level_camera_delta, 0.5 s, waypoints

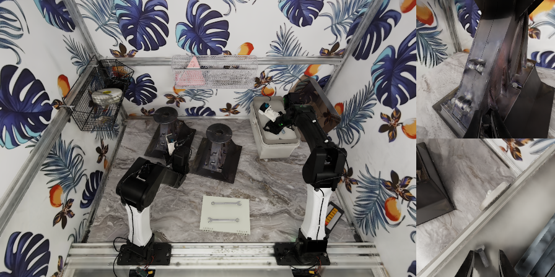R 302 734 665, -35 83 43, 67 -11 74, 28. L -184 787 587, -44 21 87, 89 2 45, 10. Camera 893, 1 78 63, 100 -1 0

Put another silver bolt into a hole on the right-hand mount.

R500500500500500500501 L500506498495501502490
